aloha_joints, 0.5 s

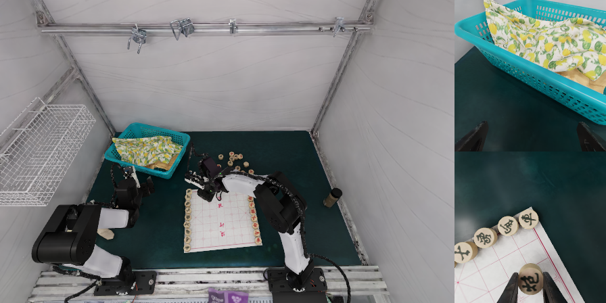R joints 42 115 77 -22 -11 -21, 332 51 48, 22 47 -85, 91 -41 1, 25. L joints -1 89 21 43 -13 -7, 376 330 79, 88 21 -42, 24 -97 1, 93. Camera -127 -52 872, 64 -1 -77, -2 -100 0
[-0.022, 1.546, 0.359, 0.744, -0.232, -0.117, 1.00, 0.738, 2.015, 1.341, -0.378, -0.196, -0.361, 0.27]

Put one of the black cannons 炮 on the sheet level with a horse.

[-0.022, 1.546, 0.359, 0.744, -0.232, -0.117, 1.00, 0.738, 2.012, 1.331, -0.348, -0.192, -0.354, 0.21]
